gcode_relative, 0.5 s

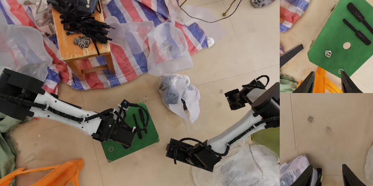R 357 -514 194, 11 -11 -99, -79 -61 -2, 50. L 14 54 410, 14 -4 -99, -27 -96 0, 45. Camera -4 4 1239, 22 -2 -98, 32 -94 9

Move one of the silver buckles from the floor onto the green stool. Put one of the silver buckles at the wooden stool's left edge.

T1 G91 G1 X10.3 Y-17.5 Z-57.8 A1.6 B1.2 C-5.7 S48.8
T2 G91 G1 X-42.3 Y-14.4 Z-33.3 A0.8 B2.2 C-1.8 S44.5
